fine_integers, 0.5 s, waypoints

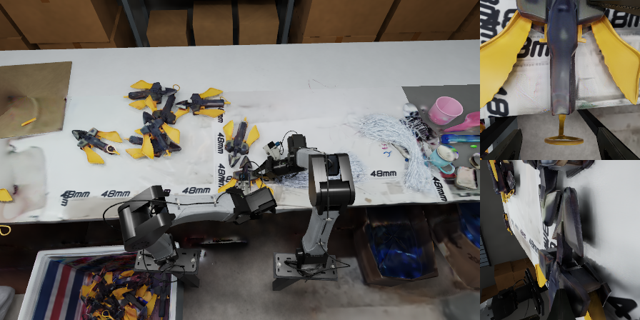R 317 -57 43, 0 86 -52, 4 -52 -86, 0. L 177 -21 56, 41 -5 -91, 3 -100 7, 73. Camera -154 -6 969, 49 1 -87, 4 -100 1
31741,-5697,4310,-21125,-431,-297,0,17690,-2069,5640,30064,759,6457,7349

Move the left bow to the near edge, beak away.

31275,-6660,1706,-22112,-98,125,0,19309,-2841,5804,31464,468,3046,7418
